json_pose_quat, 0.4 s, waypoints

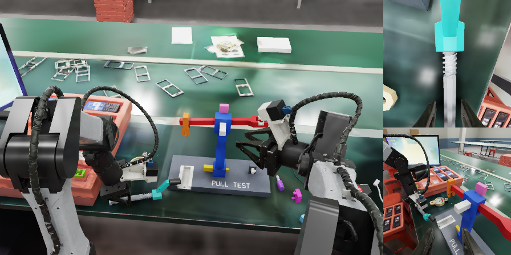R 290 -107 237, 49 86 -17, 87 -50 0, 37. L 278 183 17, 7 -26 -96, -97 -25 -1, 33. Camera -262 -45 730, 76 8 -64, 10 -99 0
{"right": {"position": [0.290, -0.107, 0.237], "rotation": [0.322, -0.661, -0.385, -0.557], "gripper": 0.037}, "left": {"position": [0.278, 0.183, 0.017], "rotation": [0.082, 0.782, -0.608, 0.111], "gripper": 0.033}}

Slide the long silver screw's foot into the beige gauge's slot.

{"right": {"rotation": [0.322, -0.663, -0.384, -0.557]}, "left": {"position": [0.278, 0.183, 0.015], "rotation": [0.085, 0.784, -0.605, 0.107], "gripper": 0.034}}
